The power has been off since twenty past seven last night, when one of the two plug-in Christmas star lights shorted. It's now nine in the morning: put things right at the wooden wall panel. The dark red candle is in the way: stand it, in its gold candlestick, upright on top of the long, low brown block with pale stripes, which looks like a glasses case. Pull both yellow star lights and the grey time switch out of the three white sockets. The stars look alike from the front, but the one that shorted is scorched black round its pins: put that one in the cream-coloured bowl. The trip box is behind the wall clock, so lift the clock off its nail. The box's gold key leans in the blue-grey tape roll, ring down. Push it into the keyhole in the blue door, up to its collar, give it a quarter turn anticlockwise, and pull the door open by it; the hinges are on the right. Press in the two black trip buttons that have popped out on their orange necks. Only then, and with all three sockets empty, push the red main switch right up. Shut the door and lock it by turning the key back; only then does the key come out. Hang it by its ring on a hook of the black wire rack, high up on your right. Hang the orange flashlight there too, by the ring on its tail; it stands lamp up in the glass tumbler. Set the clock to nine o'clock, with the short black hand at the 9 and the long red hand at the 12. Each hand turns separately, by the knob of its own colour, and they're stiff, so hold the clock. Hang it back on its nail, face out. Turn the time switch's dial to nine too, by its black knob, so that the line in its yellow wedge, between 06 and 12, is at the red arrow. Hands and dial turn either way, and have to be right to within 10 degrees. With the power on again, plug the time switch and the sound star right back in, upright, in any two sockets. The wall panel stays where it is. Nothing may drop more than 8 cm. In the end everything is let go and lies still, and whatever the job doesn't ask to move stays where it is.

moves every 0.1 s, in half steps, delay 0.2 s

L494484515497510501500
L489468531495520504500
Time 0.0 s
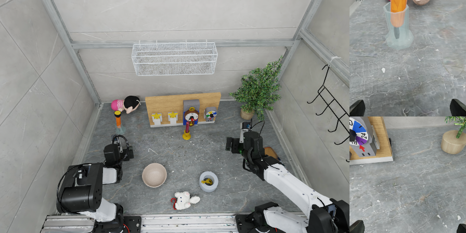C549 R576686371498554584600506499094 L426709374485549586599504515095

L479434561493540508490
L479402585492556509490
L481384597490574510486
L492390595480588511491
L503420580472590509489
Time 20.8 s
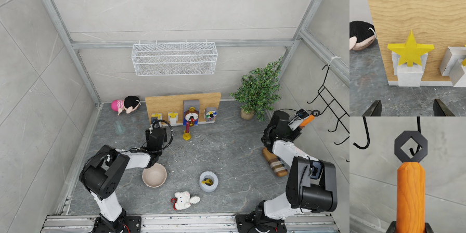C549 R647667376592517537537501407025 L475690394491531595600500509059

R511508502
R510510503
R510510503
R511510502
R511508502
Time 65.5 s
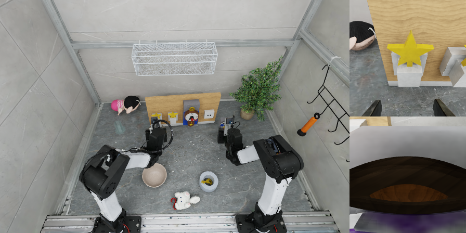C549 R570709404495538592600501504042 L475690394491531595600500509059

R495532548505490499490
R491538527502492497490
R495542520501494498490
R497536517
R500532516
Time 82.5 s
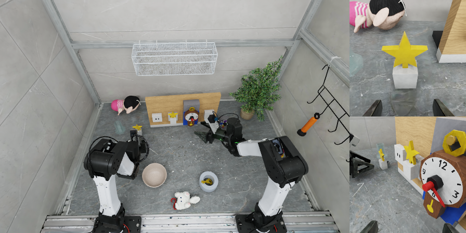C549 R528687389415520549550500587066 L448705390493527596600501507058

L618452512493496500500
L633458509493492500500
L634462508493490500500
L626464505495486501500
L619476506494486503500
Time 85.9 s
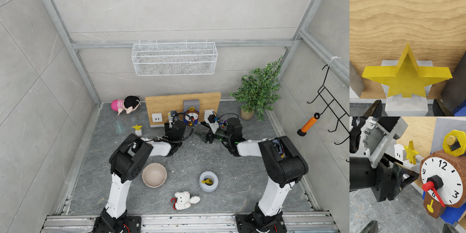C549 R528687389415520549550500587066 L497694408491530595600500509058

L497496505
L498498503
hold
hold
hold
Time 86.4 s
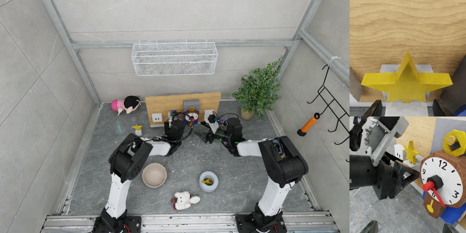C549 R528687389415520549550500587066 L497693409493529595600500508058

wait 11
L498502499499500502491
L498502499499500502491
L498502499499500502482
L498502499499500502482
L498500499499500502482
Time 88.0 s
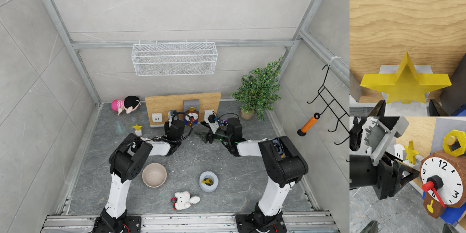C549 R528687389415520549550500587066 L497694409493529595600500507043

L501500498500500500485
L501500498500500500491
L501500498500500500491
L501500498500500500491
hold
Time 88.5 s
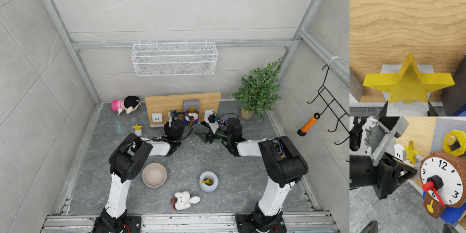C549 R528687389415520549550500587066 L497694409492529595600500508034

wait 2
L499498497496500500490
L499496497493500500490
L501496494493500500490
L501496491493500500490
L502496489493500500490
L499498490
L499498486
L499498481
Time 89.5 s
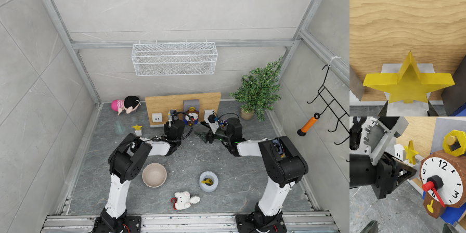C549 R528687389415520549550500587066 L497694408493531595600501508034

L500498477
L499498474
L499498474
L499498474
L499498478
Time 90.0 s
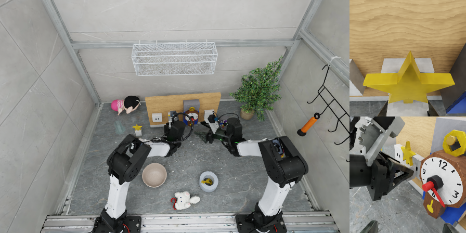C549 R528687389415520549550500587066 L497694406493531595600501507034

L500496479
L503482483503496495490
L505472487507496492490
L505466491508496491490
L504460498508496491490
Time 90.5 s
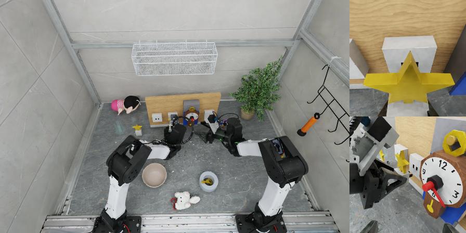C549 R528687389415520549550500587066 L496698402492536593600505507034

L502458501510496490490
L502456501510496490490
L503458502510496490490
L503462502509498492490
L503474502507498492490
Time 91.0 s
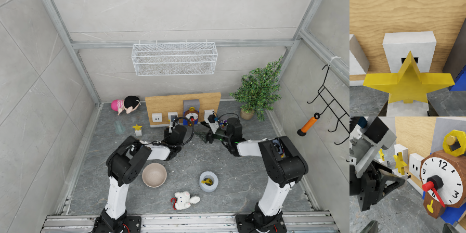C549 R528687389415520549550500587066 L496697401491535593600504508034

L503486502
L503494502
L503496502
L503496502
L502498504
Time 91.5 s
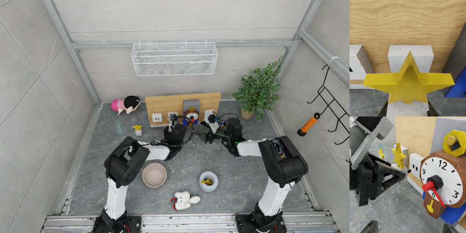C549 R528687389415520549550500587066 L497694401491533594600501509034

hold
hold
hold
hold
hold
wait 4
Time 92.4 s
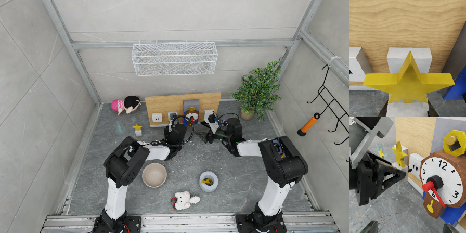C549 R528687389415520549550500587066 L497693401492532594600500509034

hold
L501504478
L503506455496502502490
L490508425485510505490
L474508404474518508490
L453508381457530515490
L446518361443540518490
L439538336430550526490
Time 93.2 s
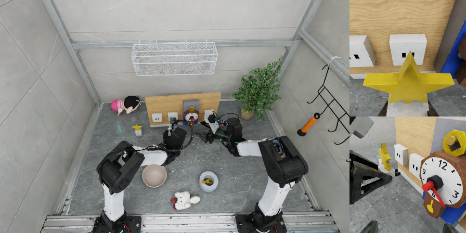C549 R528687389415520549550500587066 L495691389498539592600502501034

L434558322419556532490
L429576310412560537490
L423584301408562540490
L424588299410560541490
L424582302413558540490
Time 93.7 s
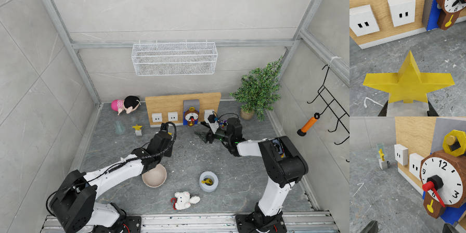C549 R528687389415520549550500587066 L486686362519568571595506469034

L436572327423550534490
L443558354436542528490
L461538399454528520490
L473524434470518513490
L484516459480510507490
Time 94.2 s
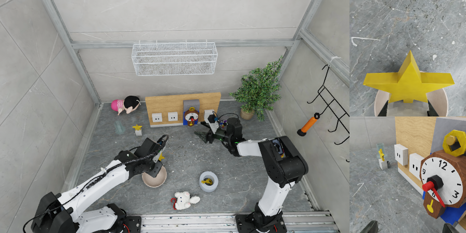C549 R528687389415520549550500587066 L476695337520591535583504444034

L488510472486506504490
L490508478489504503490
L490506481491504504490
L493506484492504502490
L494504490
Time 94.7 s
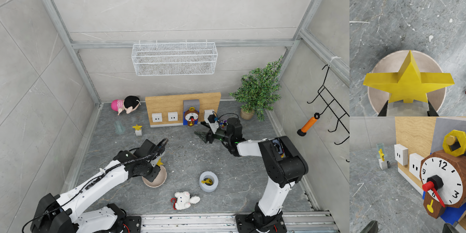C549 R528687389415520549550500587066 L475696333519594529580502441034

L496500495
hold
hold
hold
hold
